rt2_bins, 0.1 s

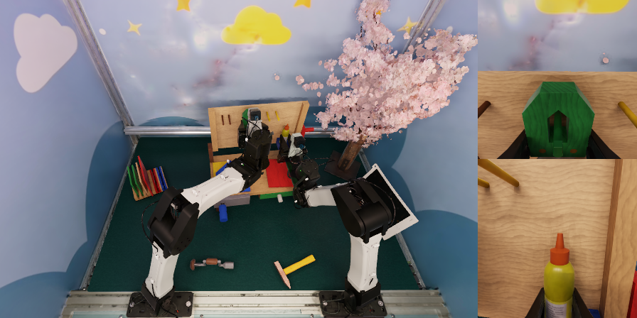R 515 -120 250, 94 23 26, 24 -97 -1, 26. L 499 20 337, 99 12 -1, 12 -99 0, 52. Camera -124 68 897, 63 -1 -77, -1 -100 1

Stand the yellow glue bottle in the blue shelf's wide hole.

0 128 128 128 128 128 128 255 128 128 126 128 128 128 227
